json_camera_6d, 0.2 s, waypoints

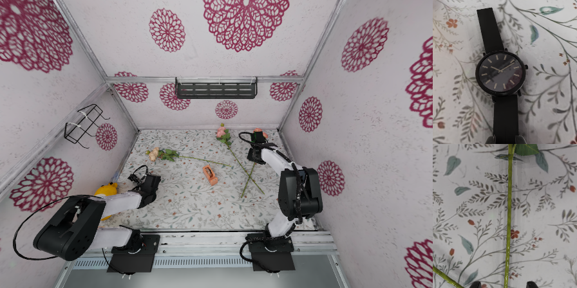R 237 87 834, 17 25 95, 93 29 -24, 36. L -414 253 800, -56 4 83, 64 -61 47, 18. Camera 797, 0 -64 -77
{"right": {"position": [0.237, 0.087, 0.834], "rotation": [0.334, -0.924, 0.186, 0.928, 0.287, -0.238], "gripper": 0.036}, "left": {"position": [-0.414, 0.253, 0.800], "rotation": [-0.524, -0.792, -0.314, 0.642, -0.609, 0.466], "gripper": 0.018}}

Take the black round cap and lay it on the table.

{"right": {"position": [0.244, 0.077, 0.833], "rotation": [0.339, -0.930, 0.142, 0.921, 0.297, -0.252], "gripper": 0.036}, "left": {"position": [-0.419, 0.267, 0.798], "rotation": [-0.512, -0.806, -0.297, 0.635, -0.588, 0.501], "gripper": 0.000}}
